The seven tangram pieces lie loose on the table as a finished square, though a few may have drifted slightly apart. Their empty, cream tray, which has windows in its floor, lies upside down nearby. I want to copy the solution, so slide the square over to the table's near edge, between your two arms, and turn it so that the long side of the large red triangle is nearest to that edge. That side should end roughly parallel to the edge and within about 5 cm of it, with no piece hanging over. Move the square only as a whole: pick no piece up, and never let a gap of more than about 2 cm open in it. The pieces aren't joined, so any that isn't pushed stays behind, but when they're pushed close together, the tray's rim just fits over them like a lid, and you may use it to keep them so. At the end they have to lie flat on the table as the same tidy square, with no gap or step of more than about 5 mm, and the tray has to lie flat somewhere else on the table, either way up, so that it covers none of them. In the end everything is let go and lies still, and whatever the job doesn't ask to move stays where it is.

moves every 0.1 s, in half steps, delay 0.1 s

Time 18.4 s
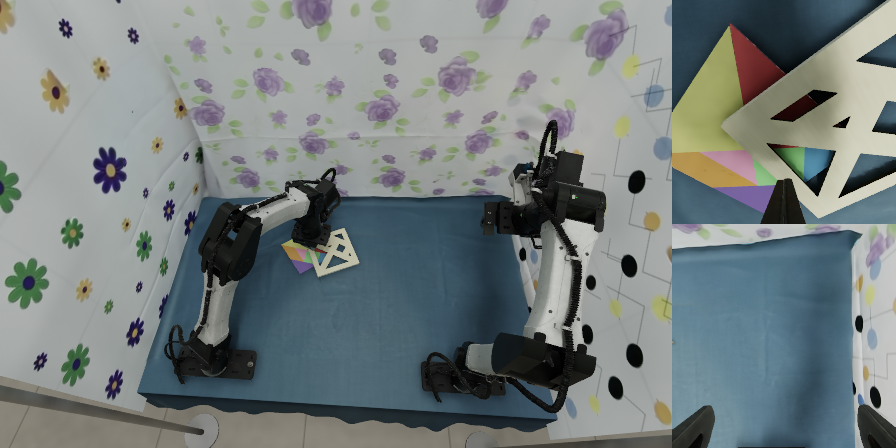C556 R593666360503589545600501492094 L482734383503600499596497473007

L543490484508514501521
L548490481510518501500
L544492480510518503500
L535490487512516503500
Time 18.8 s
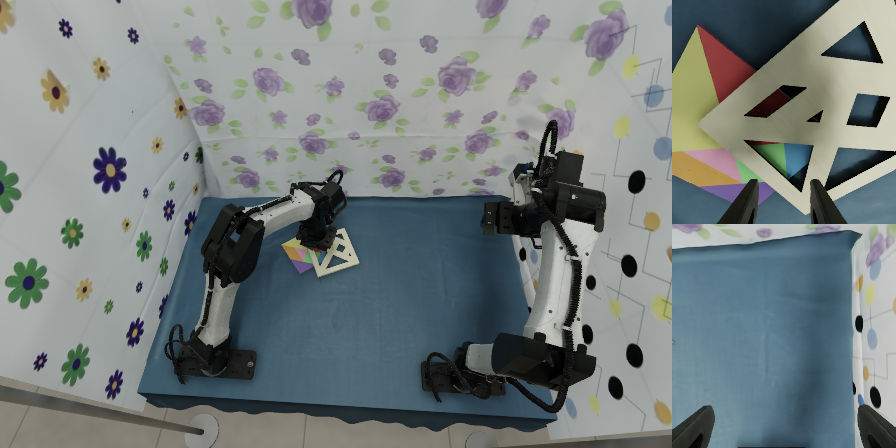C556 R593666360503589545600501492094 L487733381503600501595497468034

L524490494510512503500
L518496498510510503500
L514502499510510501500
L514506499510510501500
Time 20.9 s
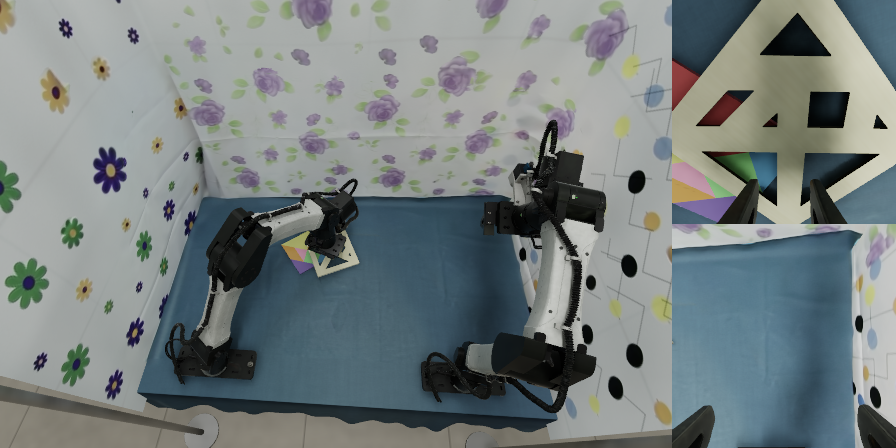C556 R593666360503589545600501492094 L492736379502600507591501459034

L506524499
L504524498
L502524498
L500522498
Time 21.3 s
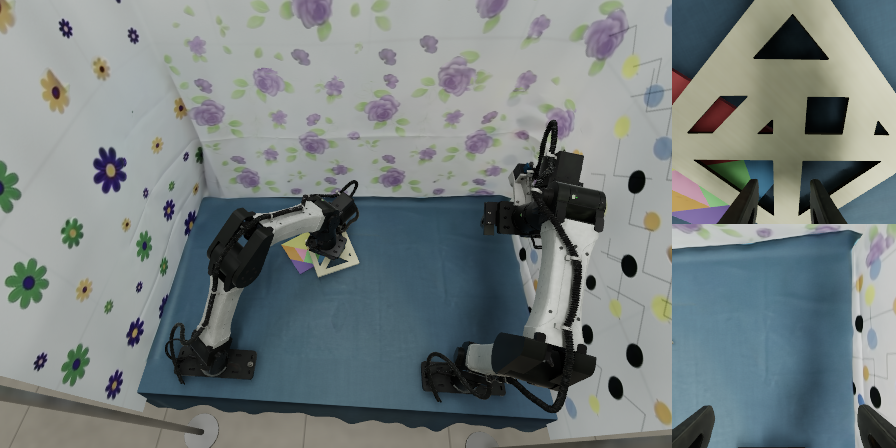C556 R593666360503589545600501492094 L492738379503600508591501459034

L502518500
L502514498
L500514498
L500512498
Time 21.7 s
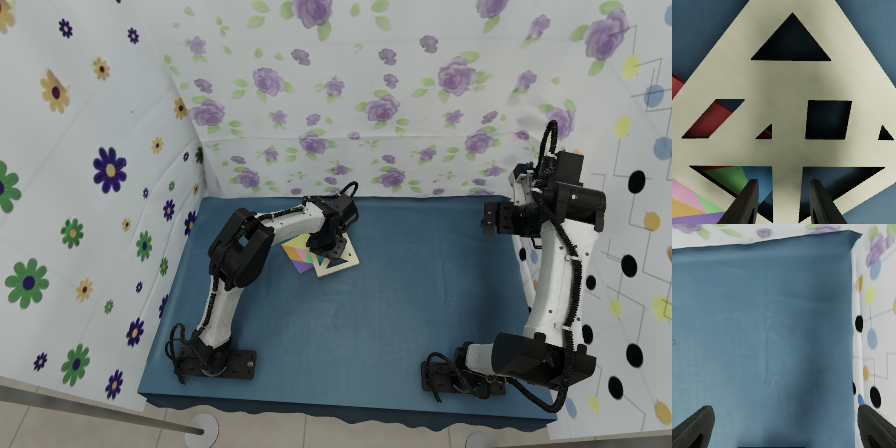C556 R593666360503589545600501492094 L492739379503600508591501459034

L500512496
L500510496
L500506498
hold
hold
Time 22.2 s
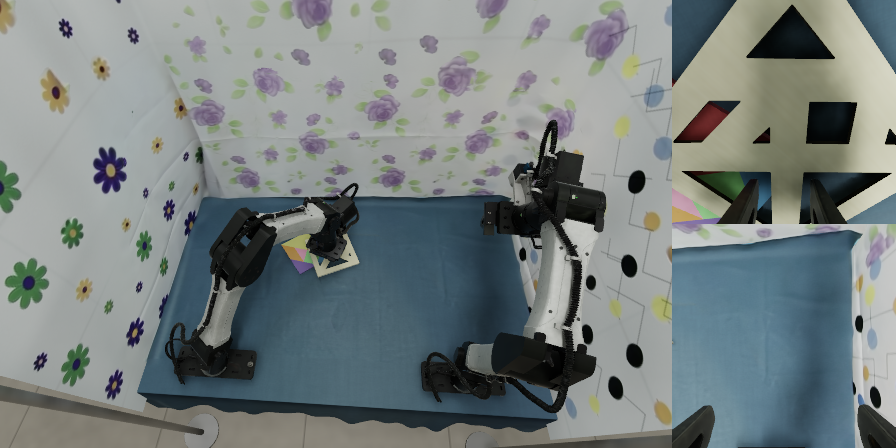C556 R593666360503589545600501492094 L492740379502600507591501458034

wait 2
L500500500500500500495
L500500500500500500495
L500500500500500500492
L500500500500500500492
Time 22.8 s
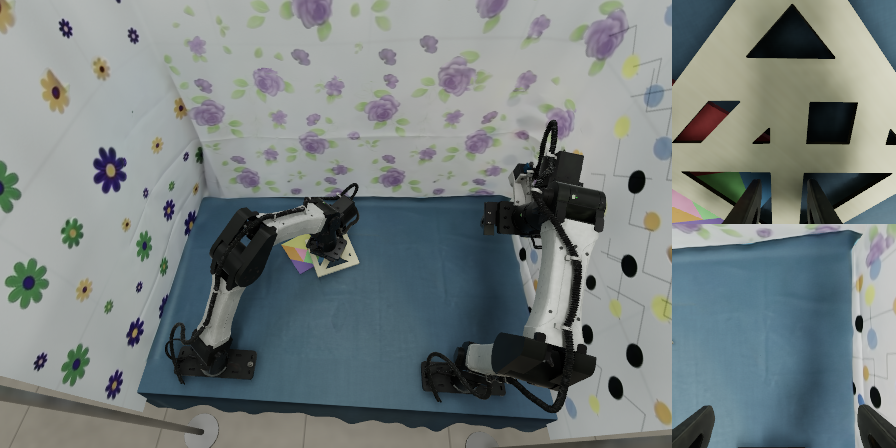C556 R593666360503589545600501492094 L492740379502600507591501458029

L500500500500500500492
L500500500500500500492
L500500500500500500492
L500500500500500500492
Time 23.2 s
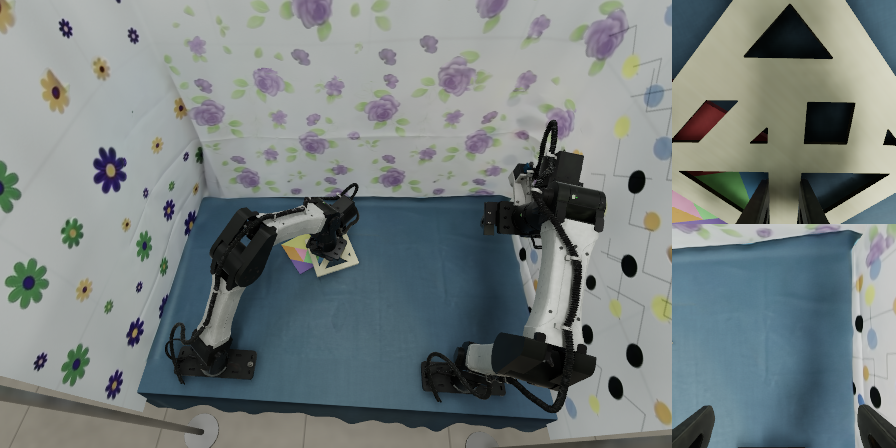C556 R593666360503589545600501492094 L492740379502600507591501458019

L500500500500500500495
L500500500500500500495
L504478504504500496506
L509456507507500491500
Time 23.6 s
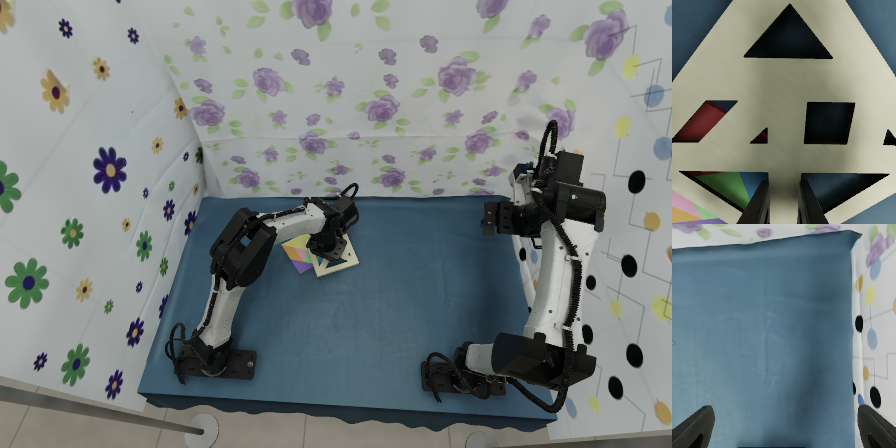C556 R593666360503589545600501492094 L492740379502600507591501458019

L509448509509500491500
L511438511511500489500
L488430521509490489500
L465420533505478489500
L439428538499470492500
L421440539494466497500
L431450531494470497500
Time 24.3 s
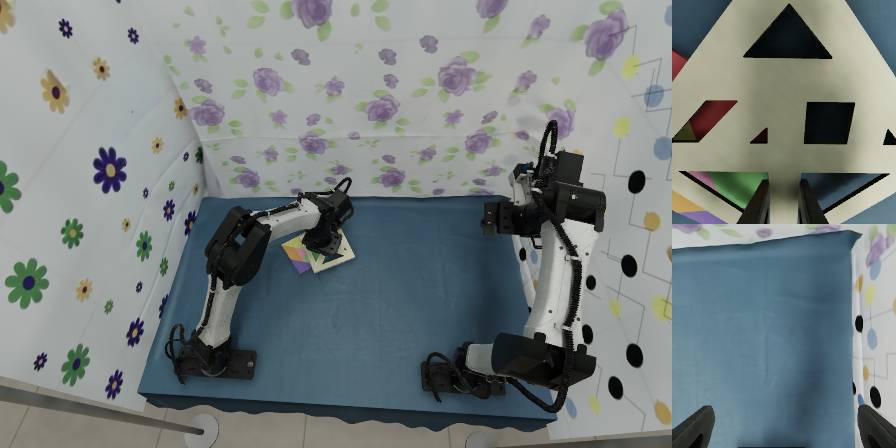C556 R593666360503589545600501492094 L487738382501600507594501466019

L451462517493478495500
L469474509493484495500
L476480506493488495500
L476486504493488495500
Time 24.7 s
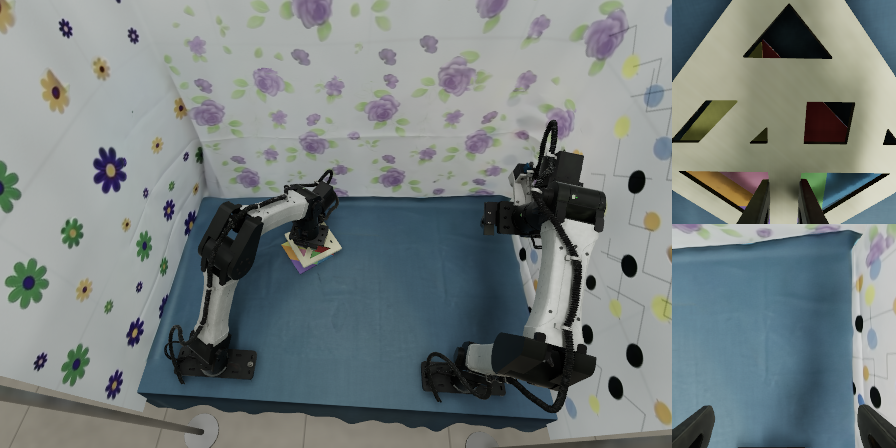C556 R593666360503589545600501492094 L478737386499600505597502477019

L482486502493490495500
L493490495493494495500
L501496488493498495500
L504500484491500495500
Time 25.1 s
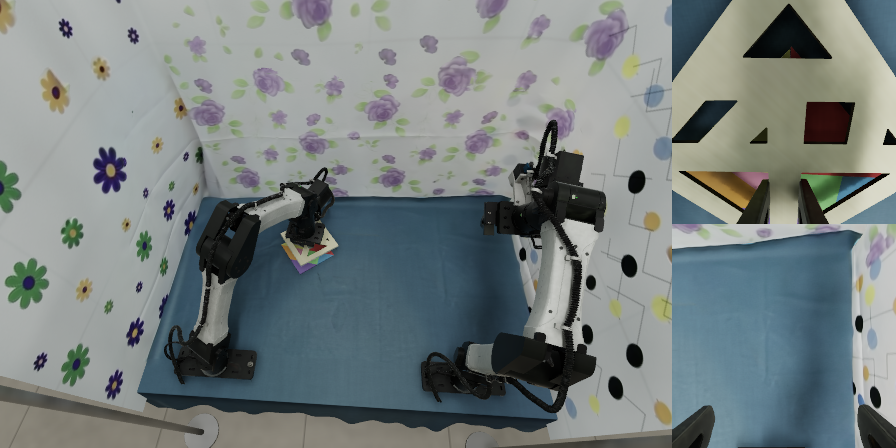C556 R593666360503589545600501492094 L476737387499600504598502479019

L508504481492502497500
L510508481492502497500
L508510481492502497500
L508508481492502497500
L506504483494502497500
L507502487493502495500
L505500489495500494500
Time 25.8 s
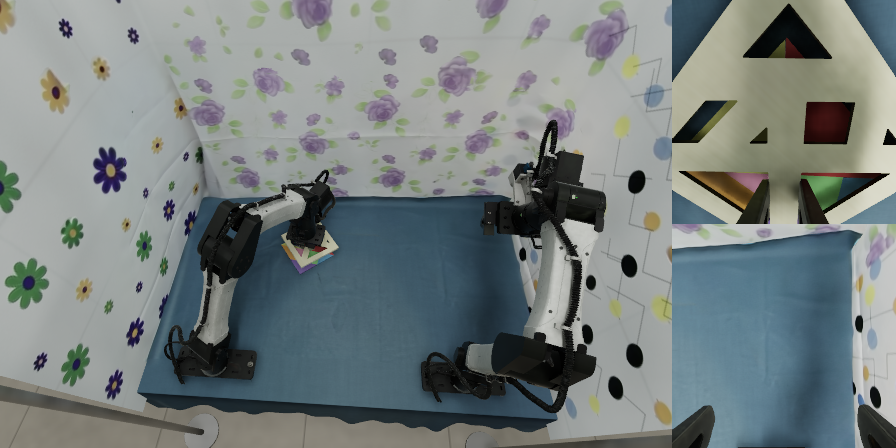C556 R593666360503589545600501492094 L476739386498600503598503479019

L507500489495500494500
L507500489495500494500
L507498493495500494500
L505498493
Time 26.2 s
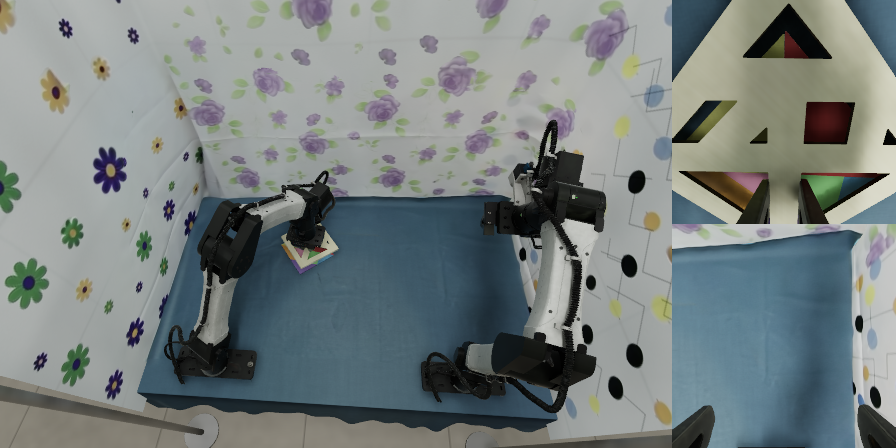C556 R593666360503589545600501492094 L477739386499600502598502479019

L503498494
L502498496
L500496496
hold
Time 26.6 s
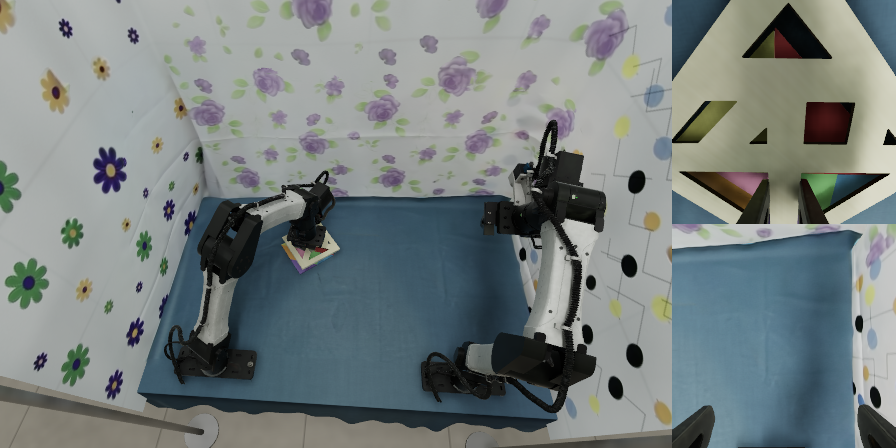C556 R593666360503589545600501492094 L477739385500600501598500479019

hold
L498498498
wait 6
L497498494498502502509
L497498490496502502500
L494498482492502503500
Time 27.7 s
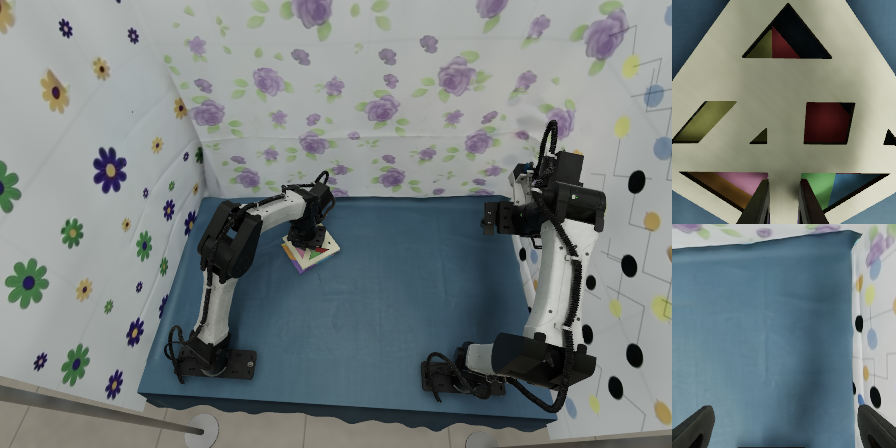C556 R593666360503589545600501492094 L478739385501600500598499479019

L492498479490502503500
L492498479490502503500
L492496479490502503500
L492496483492502503500
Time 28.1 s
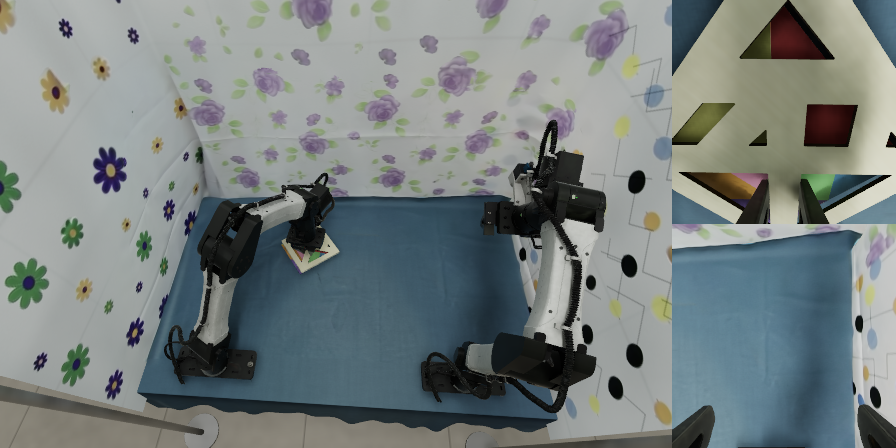C556 R593666360503589545600501492094 L477739382500600495598499479019

L491498487494502503500
L491500491496502504500
L489502493499502506500
L487502493499502506500
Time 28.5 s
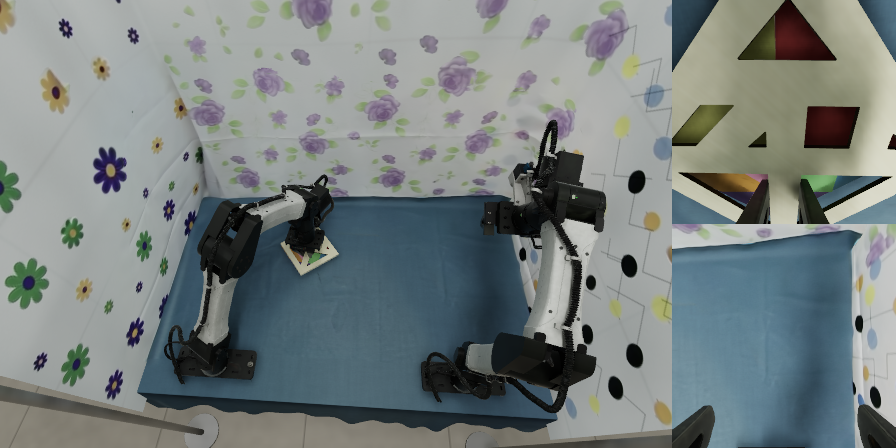C556 R593666360503589545600501492094 L476739380500600492598498479019

L486502495499502508500
L484502497501502508500
L486502497501502508500
L488502499501502508500
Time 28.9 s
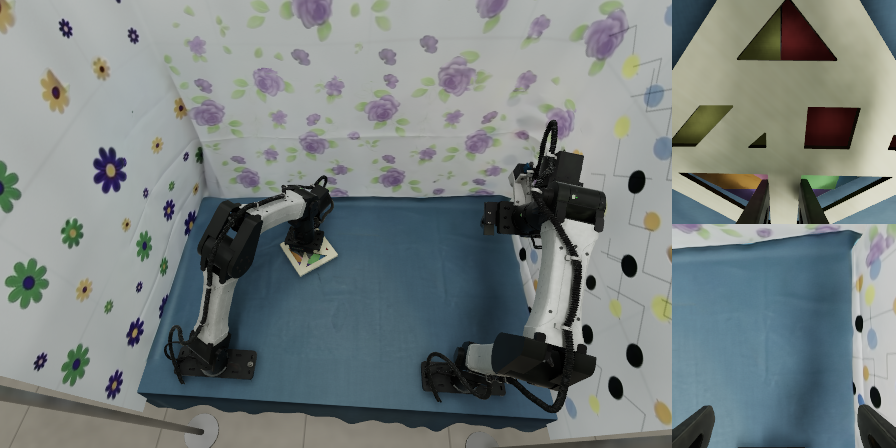C556 R593666360503589545600501492094 L476739379499600491598499479019

L488502501501502506500
L488502501503502506500
L490502503503502506500
L492502503503502506500
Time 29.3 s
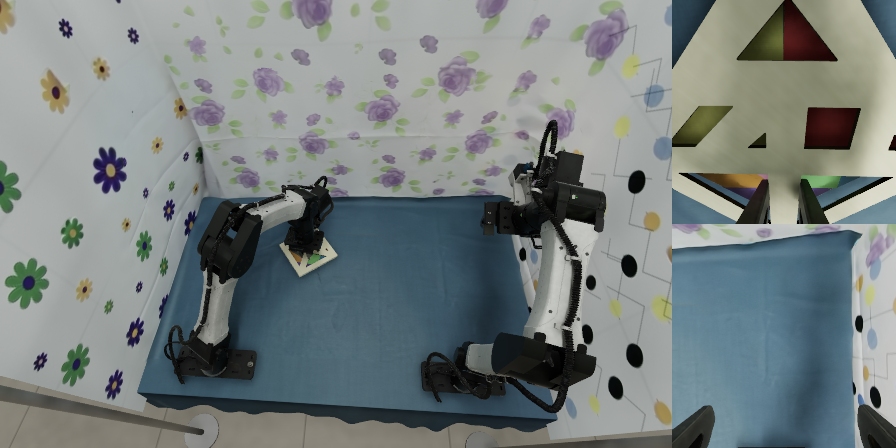C556 R593666360503589545600501492094 L476739379499600490598499479019

L492502503
L492502503
L494502503
L496502502
hold
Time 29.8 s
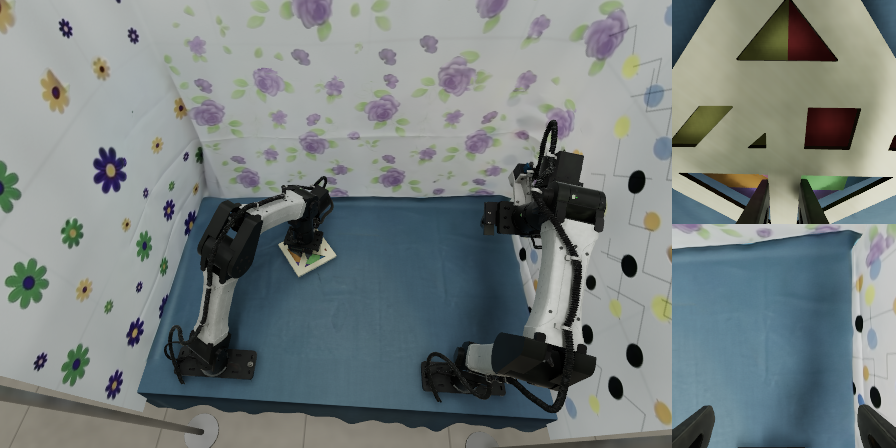C556 R593666360503589545600501492094 L475739379497600491598501479019

hold
hold
hold
hold
L502500500500500498514
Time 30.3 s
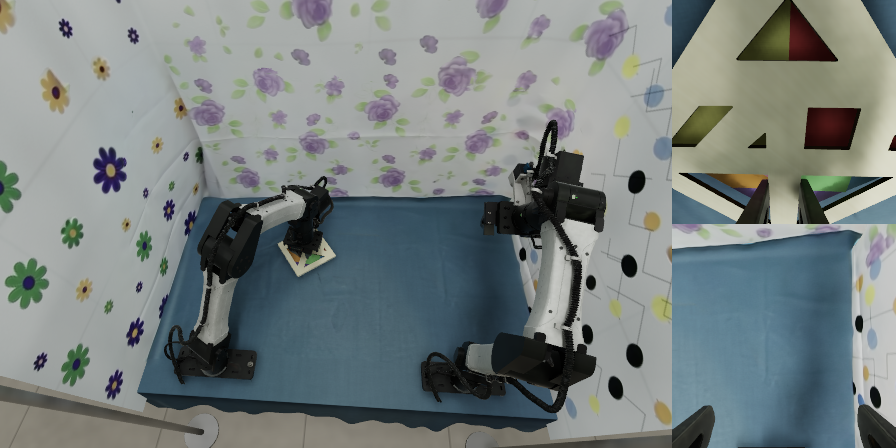C556 R593666360503589545600501492094 L474739379496600491598502478019

L502500500500500498510
hold
hold
hold
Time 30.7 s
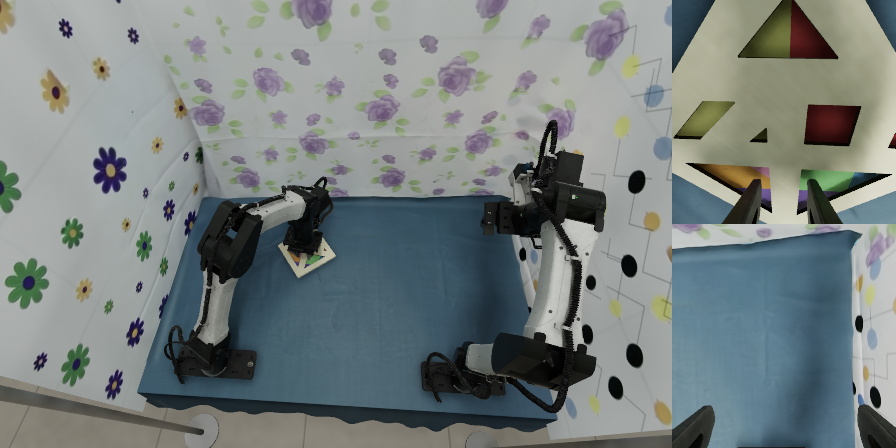C556 R593666360503589545600501492094 L474739379496599491598502478030

hold
L500504500
L498506498500500500500
L500508500
L503504506
L505504506
L505504506
L505504508
L505502508
L505502508
L505502508
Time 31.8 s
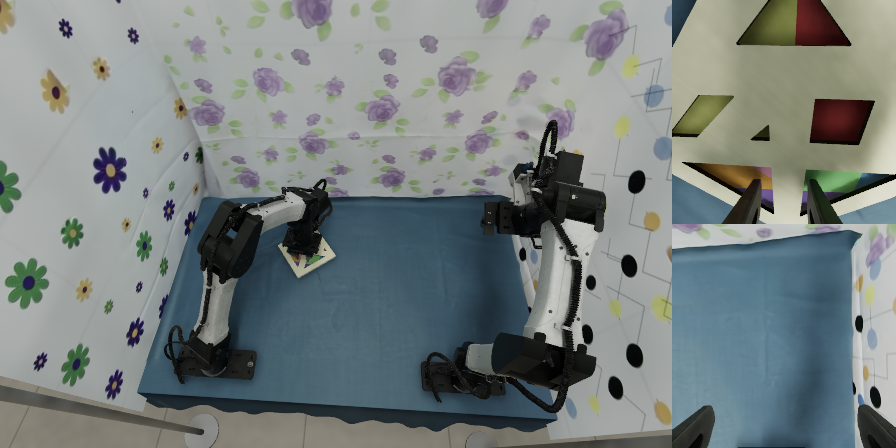C556 R593666360503589545600501492094 L473740378495599490598503478030

L503502506
L502502504
hold
hold
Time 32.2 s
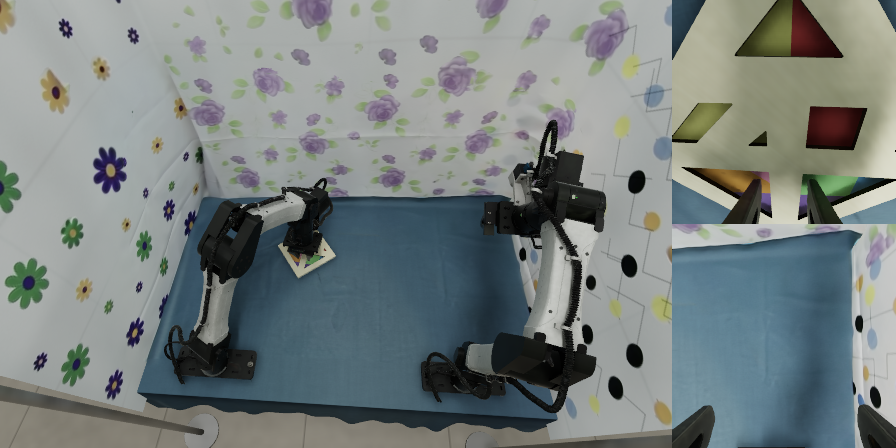C556 R593666360503589545600501492094 L474740379496600491598502478030

hold
hold
L500502500498500500495
L500502500498500500495
L500502500498500500495
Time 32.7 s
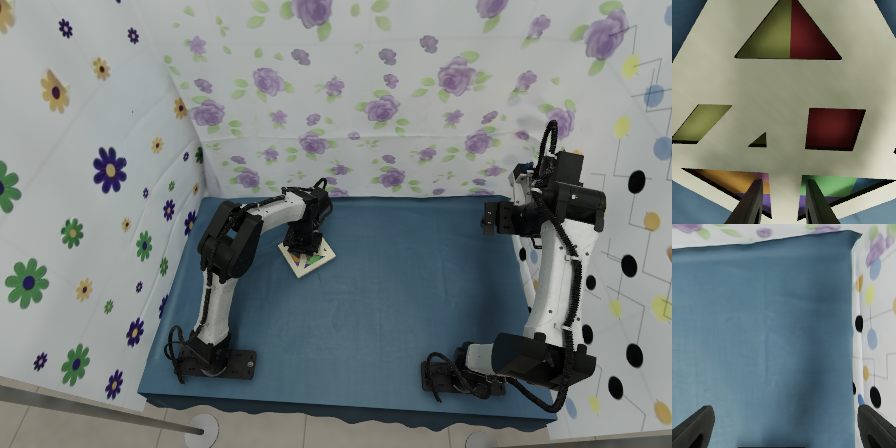C556 R593666360503589545600501492094 L474740379496600491598502478027

L500502498498500500495
L500500498498500500495
L500500500498500500495
L500500500498500500495
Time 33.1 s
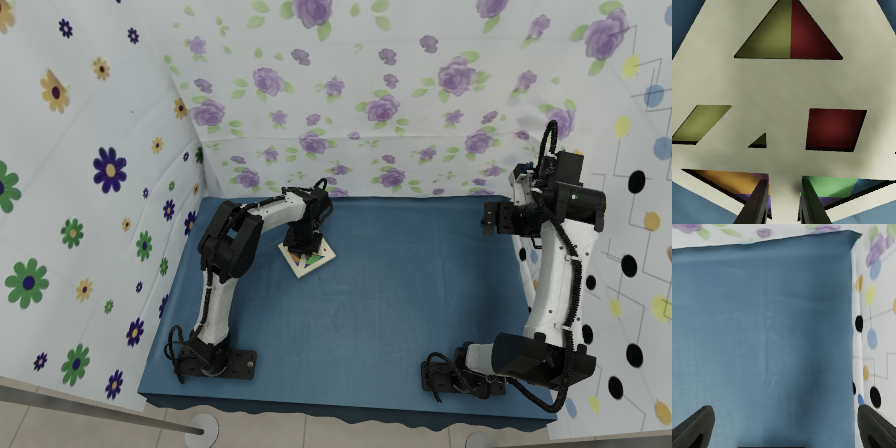C556 R593666360503589545600501492094 L474740379496600491598502478020

L500498500500500500495
L502498500500500500495
L502498500500500500495
L500498500500500500509
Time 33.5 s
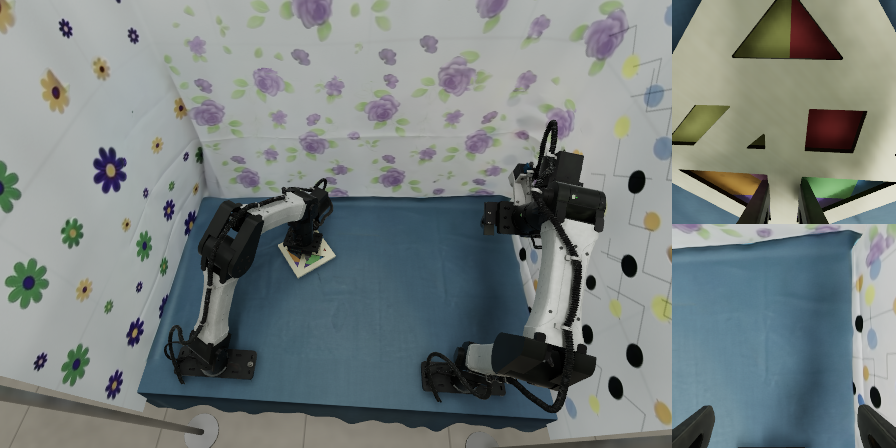C556 R593666360503589545600501492094 L474740379496599491598502478019

L500496500
L502492502
L502492502
L500492500
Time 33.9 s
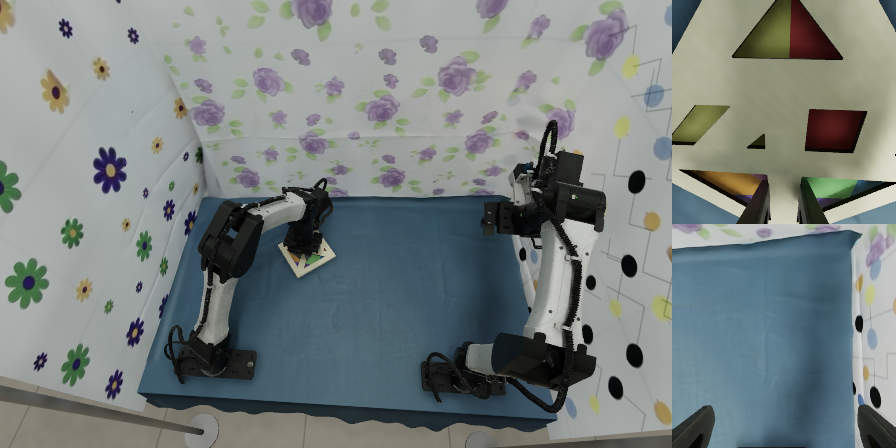C556 R593666360503589545600501492094 L474740379496600491598502478019

L498494498
L498496498
L500496498
L500496498
L500496498
L500496500
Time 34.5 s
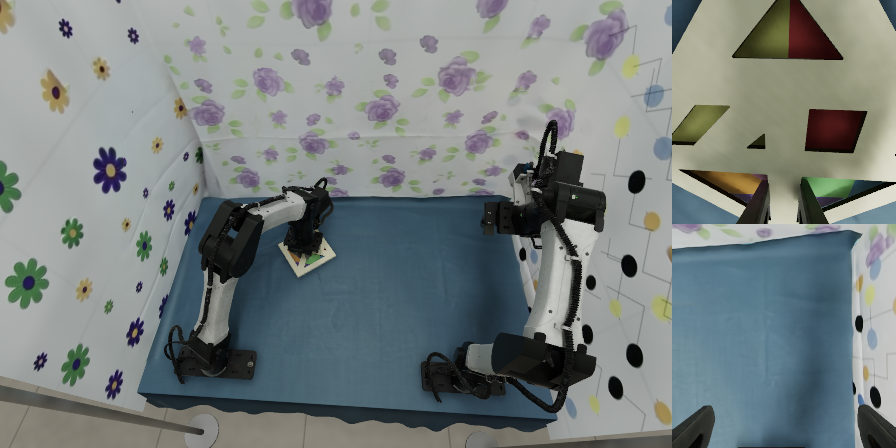C556 R593666360503589545600501492094 L474740379496599491598502478019

L500496500
L500496500
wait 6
L500496496
L499496494498500498500
L501496492
L501496490496500498500
L501496492
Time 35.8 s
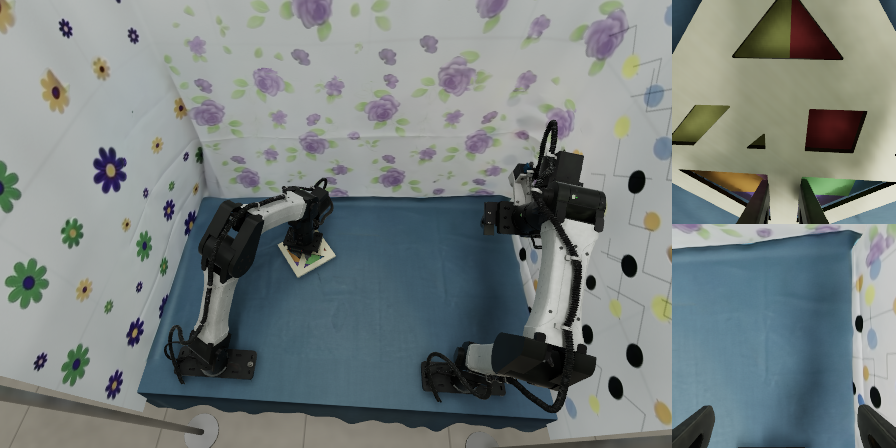C556 R593666360503589545600501492094 L474740379495599490598502478019

L501496492
L501496494
L501496494
L502496496
L504496496
L502498496
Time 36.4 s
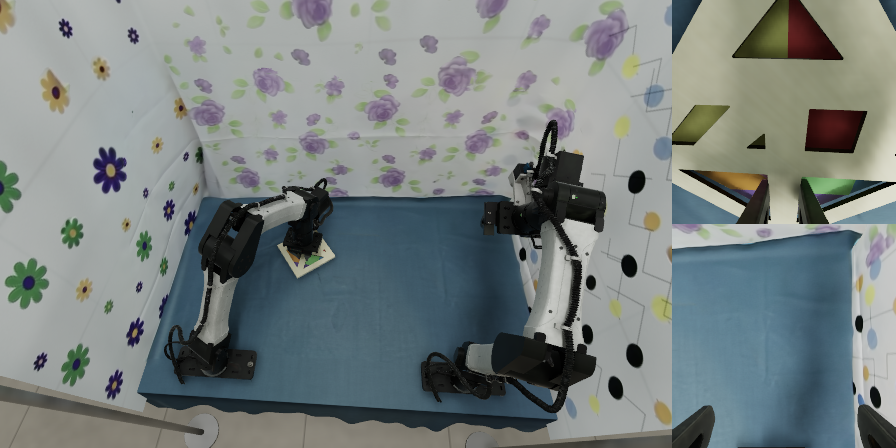C556 R593666360503589545600501492094 L474740378495599489598502478019

L502498498
hold
hold
hold
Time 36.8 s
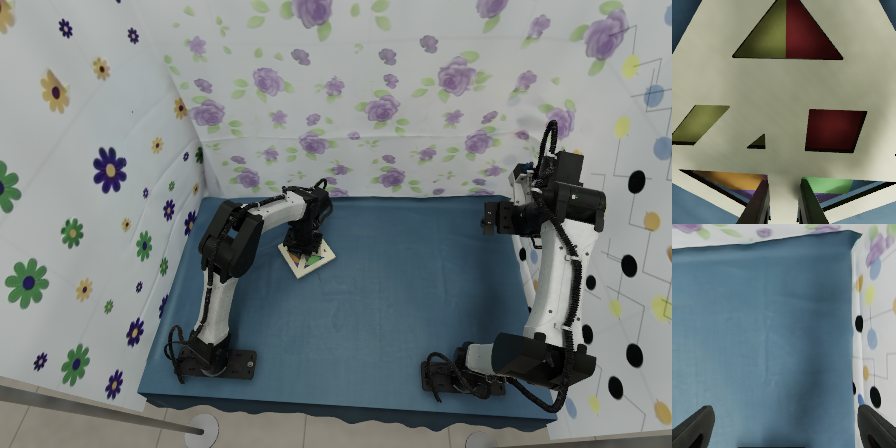C556 R593666360503589545600501492094 L474740378496599489598502478019

L504498500502502498500
L506498501502502496500
L506498501
L506498501
L504498502
L504498502
L504498502
L502498504
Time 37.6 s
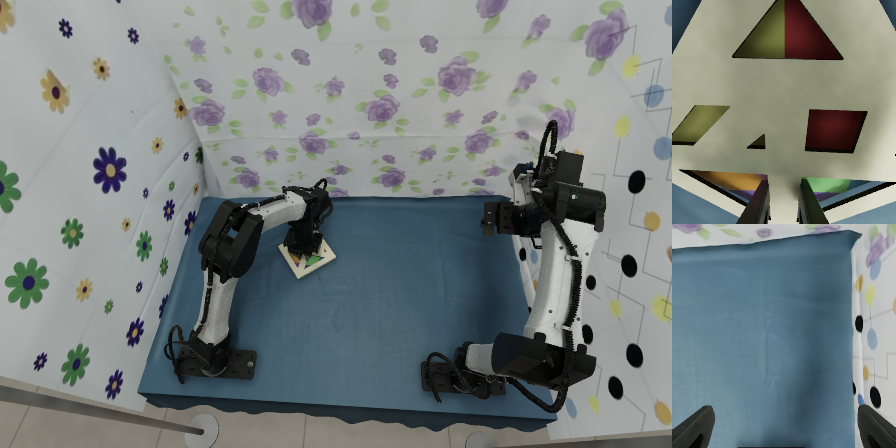C556 R593666360503589545600501492094 L474740377497599488597501478019

L502498504
L502498504
L502500504
L502500504
